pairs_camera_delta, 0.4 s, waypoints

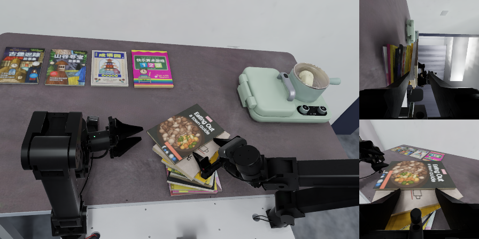R 80 86 859, -65 -34 68, 75 -42 51, 87. L -121 45 839, 93 -16 34, 17 -64 -75, 45. Camera 839, 18 -61 -77

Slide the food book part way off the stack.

R: position x=-1 y=+7 z=-3 rotation rx=+0.7 ry=-1.4 rz=-0.7 grip=+1 | L: position x=-1 y=-2 z=+1 rotation rx=+0.3 ry=-0.1 rz=+0.0 grip=-1
